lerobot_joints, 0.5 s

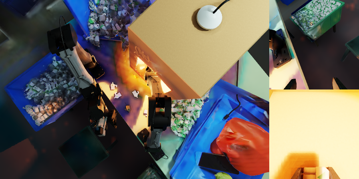R joints 53 130 78 6 34 29, 397 62 18, 80 13 -59, 16 -99 1, 37. L joints -106 80 39 8 0 20, -107 -76 135, -22 -81 -54, -86 42 -29, 51. Camera 79 -42 974, 4 6 -100, 80 -60 0
{"right_j1.pos": 53.4, "right_j2.pos": 129.9, "right_j3.pos": 77.8, "right_j4.pos": 6.5, "right_j5.pos": 34.1, "right_j6.pos": 29.2, "right_grip.pos": 40, "left_j1.pos": -105.7, "left_j2.pos": 79.9, "left_j3.pos": 38.6, "left_j4.pos": 8.4, "left_j5.pos": -0.5, "left_j6.pos": 19.6, "left_grip.pos": 56}

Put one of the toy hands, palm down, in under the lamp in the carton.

{"right_j1.pos": 53.3, "right_j2.pos": 130.1, "right_j3.pos": 78.3, "right_j4.pos": 6.6, "right_j5.pos": 33.9, "right_j6.pos": 29.0, "right_grip.pos": 34, "left_j1.pos": -105.7, "left_j2.pos": 79.9, "left_j3.pos": 38.6, "left_j4.pos": 8.4, "left_j5.pos": -0.5, "left_j6.pos": 19.6, "left_grip.pos": 56}
